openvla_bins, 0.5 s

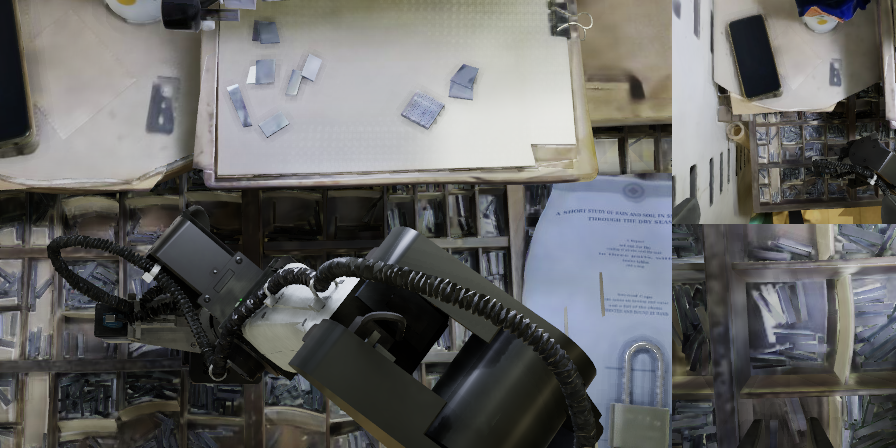R -128 106 918, -37 19 91, 0 -98 20, 22. L -268 -59 540, 2 -19 98, 100 1 -2, 94. Camera 799, 0 -32 -95

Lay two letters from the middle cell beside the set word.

125 129 139 127 130 128 61 128 128 128 128 128 128 255
